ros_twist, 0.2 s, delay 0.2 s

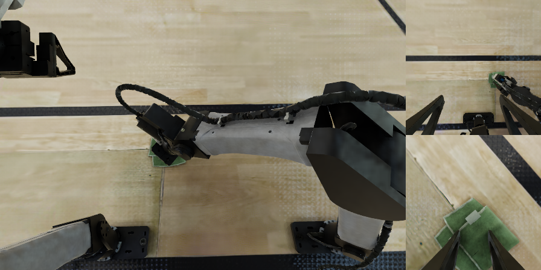R 255 153 21, 33 37 -87, 78 -62 3, 48. L 274 320 312, 47 -1 -88, 0 -100 2, 93. Camera 17 49 551, 46 -2 -89, -2 -100 1

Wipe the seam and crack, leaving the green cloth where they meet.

right_twist: {linear: {x: -0.216, y: -0.029, z: -0.009}, angular: {x: -0.09, y: 0.10, z: 0.02}}
right_gripper: {position: 0.048}
left_twist: {linear: {x: 0.000, y: 0.000, z: 0.000}, angular: {x: 0.00, y: 0.00, z: 0.00}}
left_gripper: {position: 0.093}
